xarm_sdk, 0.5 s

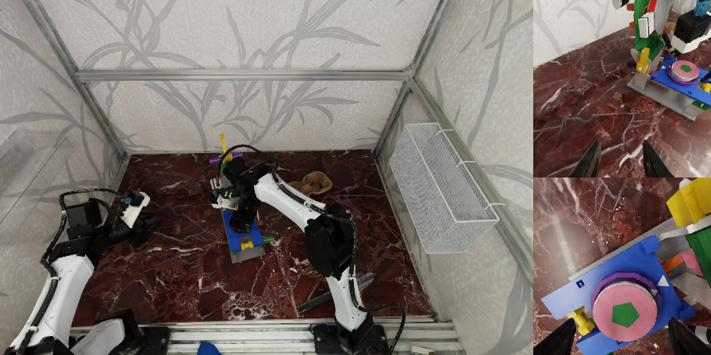R 326 6 130, 6 24 -97, 97 -24 0, 87. L 286 254 201, 66 -56 -50, -64 -76 1, 38. Camera -121 -72 892, 63 0 -78, -1 -100 0
right.set_servo_cartesian([325.9, 5.6, 129.5, 179.9, -14.6, 76.0])
right.set_gripper_position(784)
left.set_servo_cartesian([286.0, 253.6, 200.7, 179.3, -59.7, -39.6])
left.set_gripper_position(348)

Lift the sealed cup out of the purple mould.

right.set_servo_cartesian([329.6, 10.0, 115.4, 179.6, -15.0, 75.6])
right.set_gripper_position(788)
left.set_servo_cartesian([286.0, 253.6, 200.8, 179.4, -59.7, -39.6])
left.set_gripper_position(346)
